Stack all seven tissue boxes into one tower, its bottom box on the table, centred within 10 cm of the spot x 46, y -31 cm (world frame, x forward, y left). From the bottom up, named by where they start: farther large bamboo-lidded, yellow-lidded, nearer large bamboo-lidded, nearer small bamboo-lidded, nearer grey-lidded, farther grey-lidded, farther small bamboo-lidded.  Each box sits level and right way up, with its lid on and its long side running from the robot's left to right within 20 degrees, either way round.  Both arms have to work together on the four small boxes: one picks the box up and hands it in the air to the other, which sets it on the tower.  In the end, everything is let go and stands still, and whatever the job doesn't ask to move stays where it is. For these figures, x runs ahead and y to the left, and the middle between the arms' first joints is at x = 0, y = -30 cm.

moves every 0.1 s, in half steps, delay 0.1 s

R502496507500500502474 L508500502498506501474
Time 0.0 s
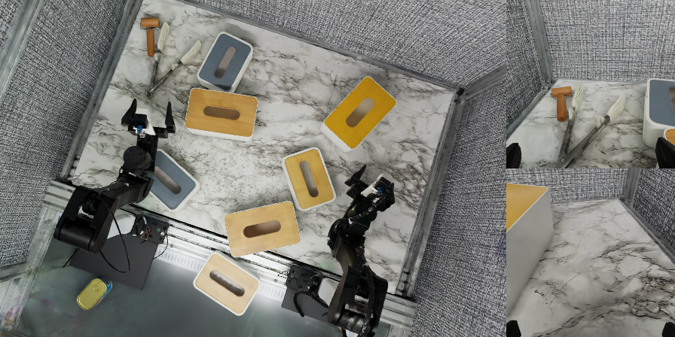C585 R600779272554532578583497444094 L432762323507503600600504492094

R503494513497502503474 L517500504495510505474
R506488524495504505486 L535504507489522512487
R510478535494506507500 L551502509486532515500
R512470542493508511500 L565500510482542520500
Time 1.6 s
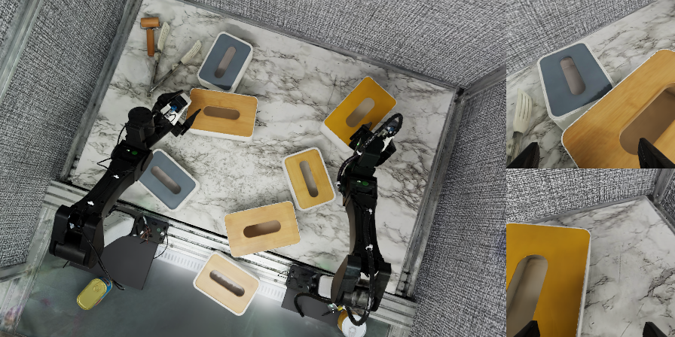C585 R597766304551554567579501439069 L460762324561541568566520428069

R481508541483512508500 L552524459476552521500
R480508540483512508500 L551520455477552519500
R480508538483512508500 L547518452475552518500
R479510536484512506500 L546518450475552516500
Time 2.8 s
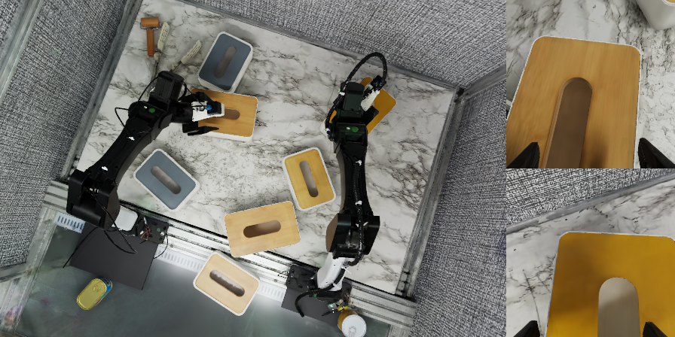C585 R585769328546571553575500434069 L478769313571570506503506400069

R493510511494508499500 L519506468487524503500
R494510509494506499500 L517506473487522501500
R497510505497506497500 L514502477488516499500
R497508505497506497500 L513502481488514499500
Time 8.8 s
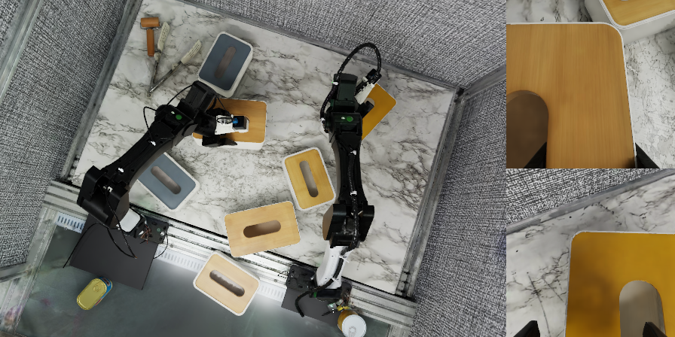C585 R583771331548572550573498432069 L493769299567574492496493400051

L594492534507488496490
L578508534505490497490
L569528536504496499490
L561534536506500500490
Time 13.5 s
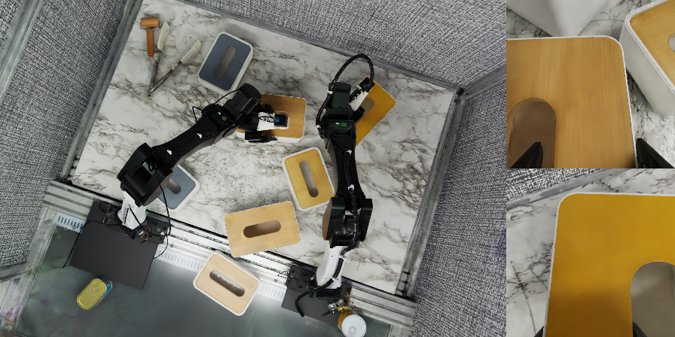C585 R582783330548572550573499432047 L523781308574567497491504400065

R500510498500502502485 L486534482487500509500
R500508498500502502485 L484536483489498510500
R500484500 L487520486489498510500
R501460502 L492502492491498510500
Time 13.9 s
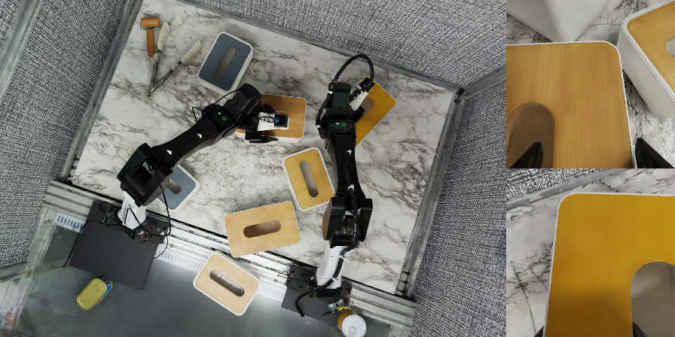C585 R582783330548572550573499432047 L523782307574567495491503400065

R501436502 L497484497494498507500
R502414500 L500472502
R503418503 L501466502
R505428503505500495490 L500460500
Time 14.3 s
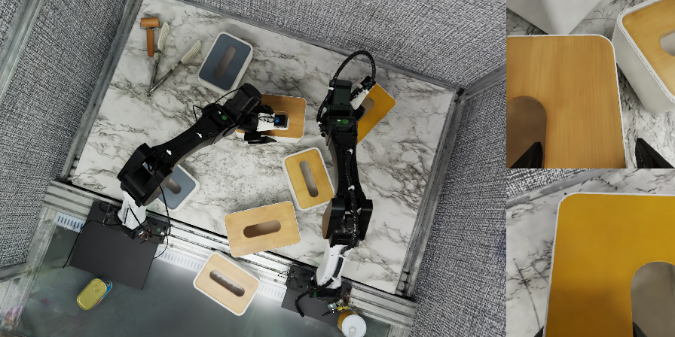C585 R582781330546575548573499431047 L522781306572569493491500400065

R507442504505498495490 L500446502
R507446504506498493490 L500436502
R506444508508498494490 L498420501
R508442510510498494490 L496406501500496498500
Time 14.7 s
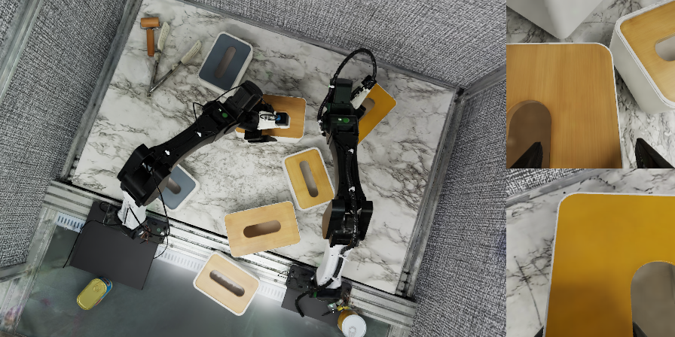C585 R581780329546576546573498431047 L522778306571570492491499400065

R501436513510494494490 L483390504495486495500
R493438511508486494490 L471376507492476492500
R495448505505488495490 L474394504492478492500
R478440505503476497490 L464400513492474490529
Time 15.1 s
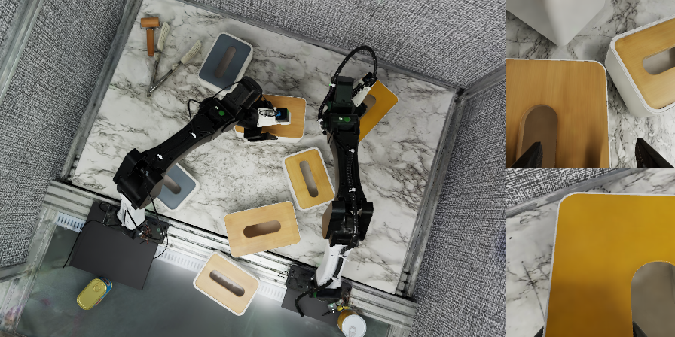C585 R581777330546575548574498433047 L521768306572569493495495400065

R464428505502464499490 L456410520490468489529
R447412507504452501490 L443418521486464488515
R436402507506444501490 L435420519487460486500
R431400503506440501490 L438426517487460484500
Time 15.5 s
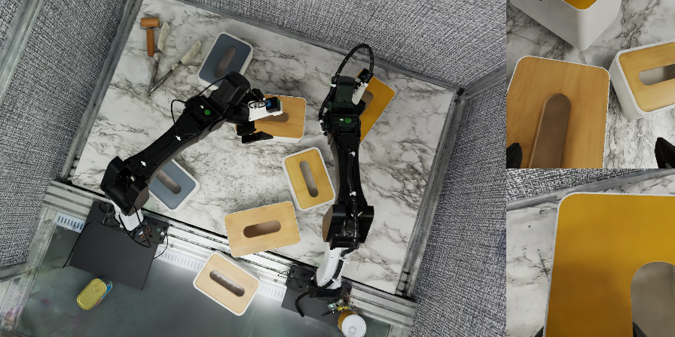C585 R577773331538576552583496445047 L515758308575566500509489401093

R430406501506440501490 L442430518488460483500
R431414497506440501490 L443434521490460483500
R431416495506440501490 L441438522490458483500
R428416492508440500490 L441440522492458482500
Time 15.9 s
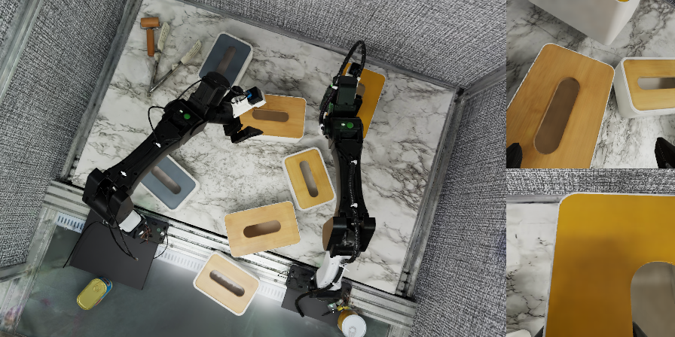C585 R569764331522577559595498468047 L506752309578562508526480405093

R426414490510440501490 L439442522492458482500
R423414487512440501490 L438442524494458482500
R421418486512440503490 L438444526494456482500
R420424484512440503490 L436446523494456482500
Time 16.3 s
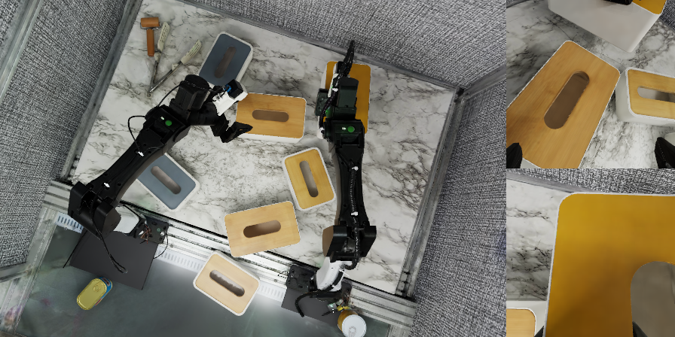C585 R560758329505578562600499494047 L497747311580558517540470413093

R418428481512440503490 L436450523494456482500
R417434477512438503490 L434452523494456482500
R416436475513438505490 L434454523497456481500
R414440472513438505490 L435454521497456481500
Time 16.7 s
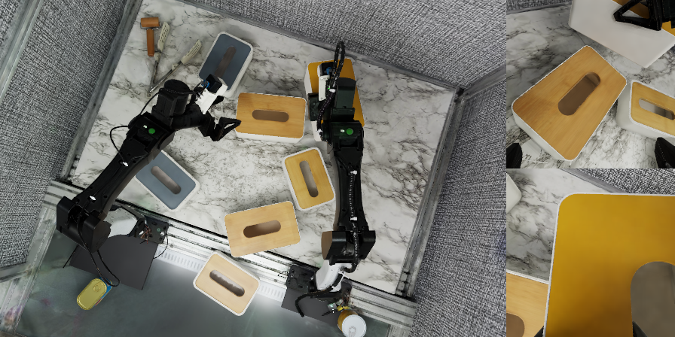C585 R550754326488579561598500519047 L488743312579554528553461425093

R413442470513438505490 L435456519497456481500
R411444467515438506490 L435454521497456481500
R410444465515438508490 L433458520497456481500
R411450461515438508490 L432460518497456479500
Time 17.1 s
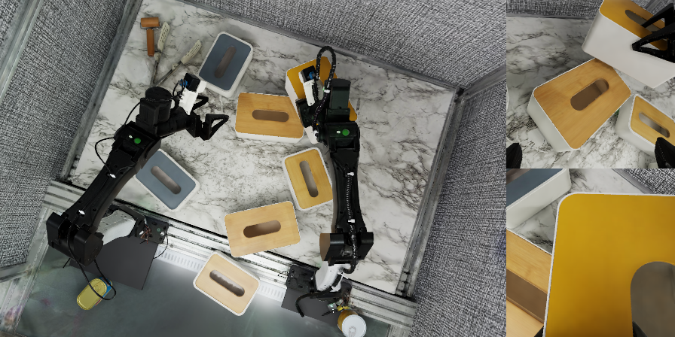C585 R539753323472578555590501544047 L480741313577550539563453438093

R411450459514438510490 L430462517497456479500
R412456457514438510490 L430464515499456479500
R413458453514438512490 L432462516499456479500
R417466454512440511490 L436466515501458482500
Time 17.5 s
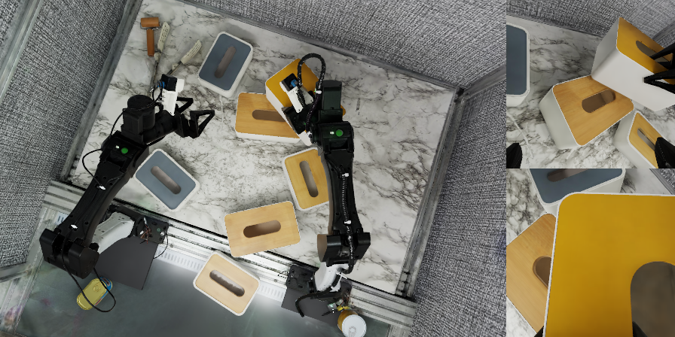C585 R529752318457577547576502565047 L470739313573546551568444453093

R424470456510446511490 L441468514502462482500
R433474462510452511490 L449470514503468486500
R442482469507460512490 L456474512503472488500
R449490473503466511490 L462474511504476491500
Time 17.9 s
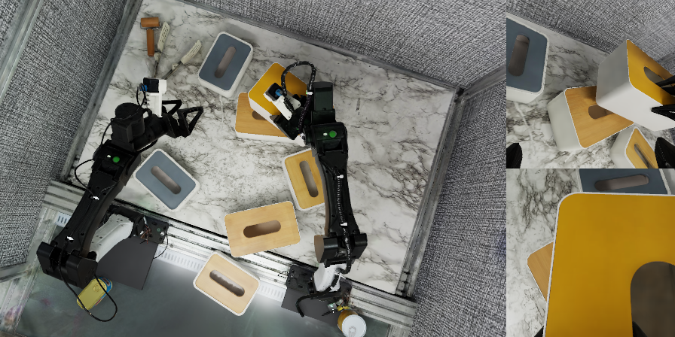C585 R520750313447576539560500580047 L463737314568543559570437465093

R456494477503470511490 L467476510506478491500
R459494481503474511490 L469476509508480494500
R463498484501476511490 L471476509508482494500
R463502484499478512490 L471476509510484494500
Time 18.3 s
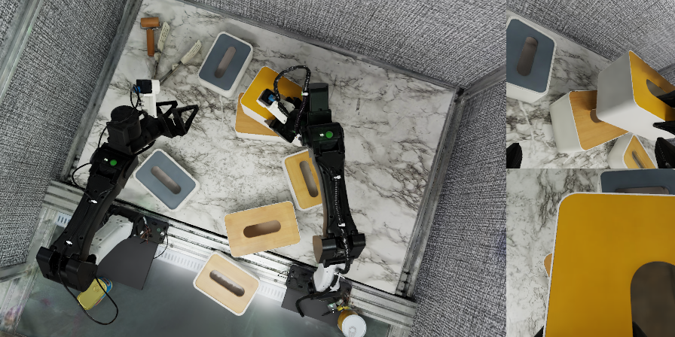C585 R516749310444575535552499586047 L461737314566542562570435471093

R462504486499480512490 L471476509510484494500
R464504487499480512490 L471476507509484496500
R468500488499484512490 L477474509509486496500
R473500491499486512490 L480476507509488498500
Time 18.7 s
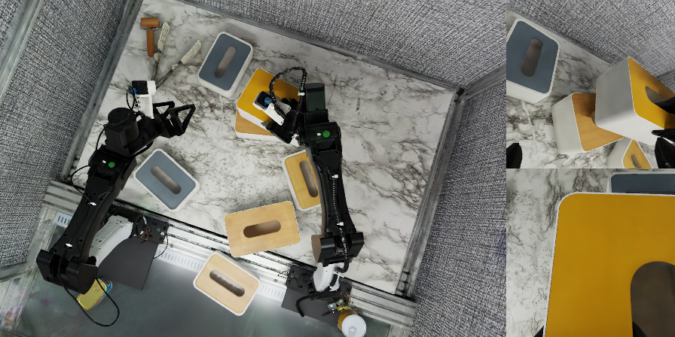C585 R514750309442575532547499588047 L459737314564541564569433473093

R477498492499488512490 L482478508509490498500
R479498493499488512490 L482478508511490499500
R479498493499490512490 L483478508511490499500
R479498493499490512490 L484478506511490499500
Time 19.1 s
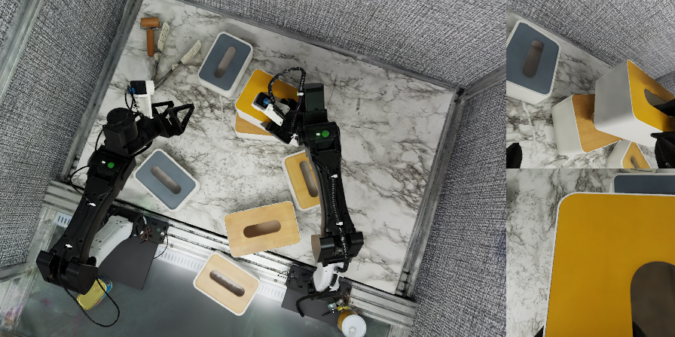C585 R513750309441575531546499589047 L458737314564541565569433474093

R481500493498490510490 L486480507508492500500
R484500496498492508490 L490486506506494500500
R490502498499496506490 L495494505
R494496499
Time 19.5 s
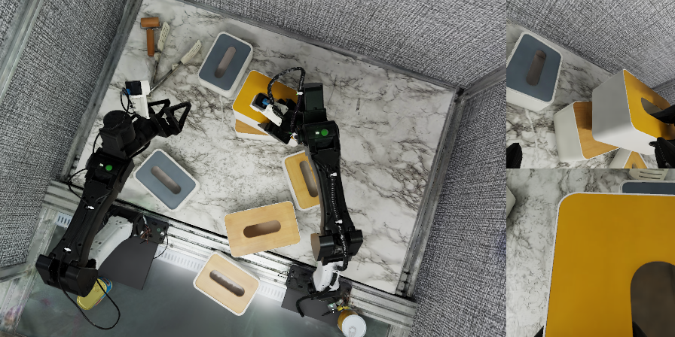C585 R511750308437572528543502590047 L456734314562538569570434474093

R497492497
R500494500
R500494500
R502494500
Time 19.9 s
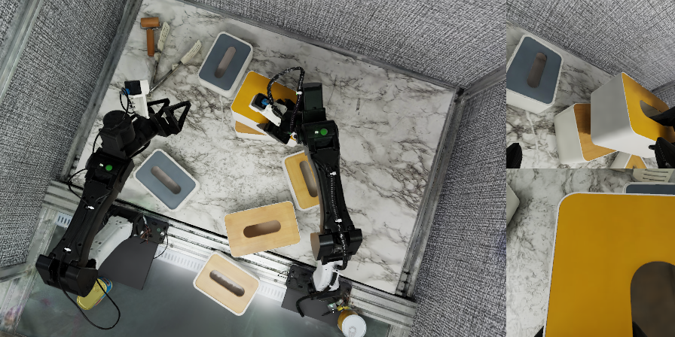C585 R511750308436572528542503591047 L456734315561538569570434474093

R502494500
R502494500
R502494500
R502496500
R502496499
R502496499
R502496499
R502498499
R501510494500498498490
R502524492
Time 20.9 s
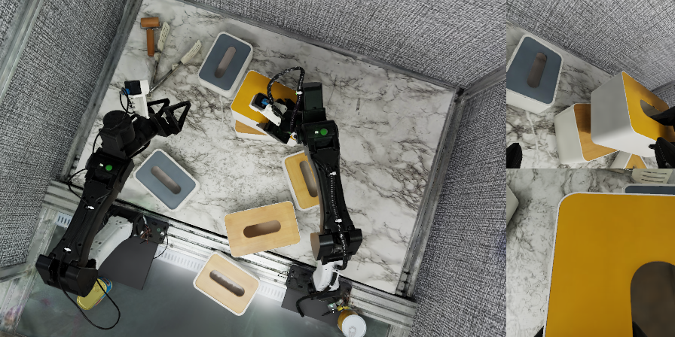C585 R511750308436572528542502591047 L456734315561538569570434474093

R502536490
R500536494
R500530500506496500490
R499522506508496500490
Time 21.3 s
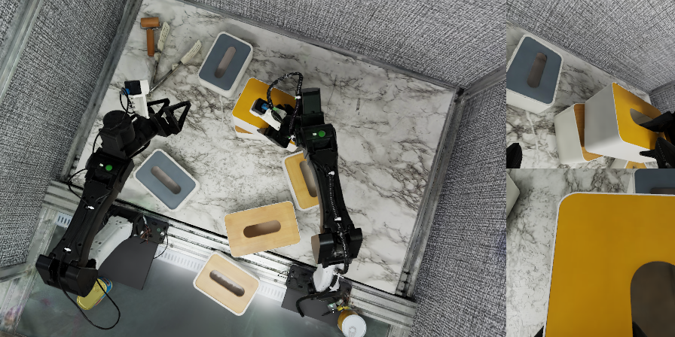C585 R511757306436573525542505591047 L456734315561538569570434474093

R498516508508496500490
R499520504506498500490
R500518502
R500516500
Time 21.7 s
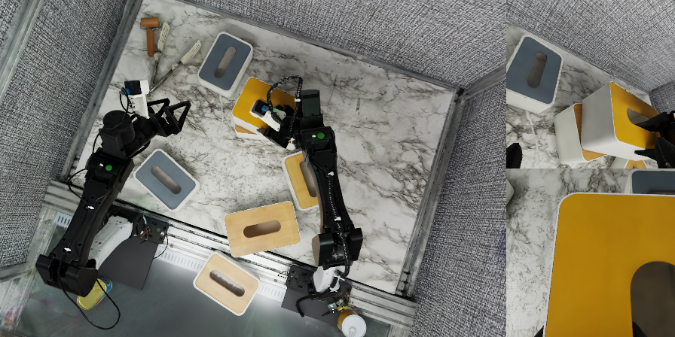C585 R511759307436571528542501591047 L456734315561538569570434474093

R500516500498498500519
R500516498496498499519
R500516498496498499514
R501520494494498499500
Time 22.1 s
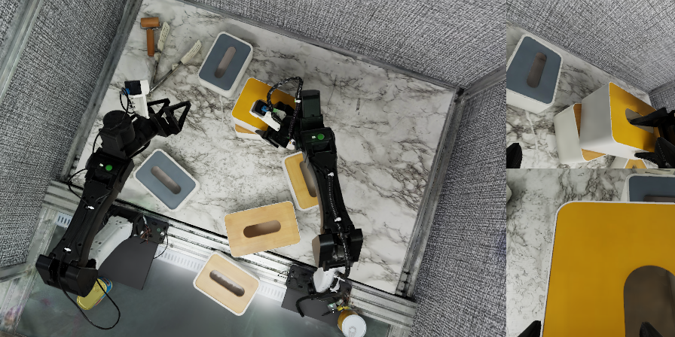C585 R511758308435570530541499591065 L456734315561538569570434474093

R502520492493498496500
R501520494492500498500
R501502496492500498500 L501500496499500498500
R500484502494500499500 L502502492497498495500
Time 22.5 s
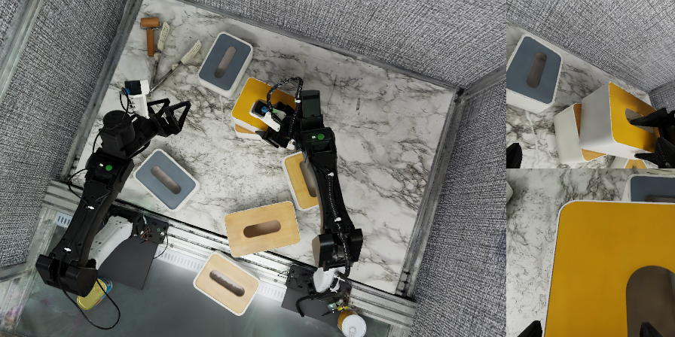C585 R511759307435570529541500591065 L456734315562538569570434474093

R499468504 L504500484496498491500
R499464506 L505502479495498486500
R500464500494500499500 L508500475492496482500
R500466498490500498500 L511498474491496479500
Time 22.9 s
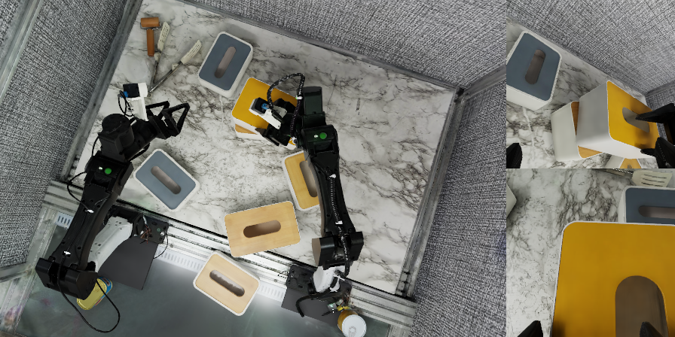C585 R510751308435570530540498591065 L456734313562537570568430476093

R500460485488498497500 L514496469492496475500
R499456471488494497500 L515498467492496475500
R496466441488488497505 L513500466492496475500
R493476422492480498505 L511498472492496475500
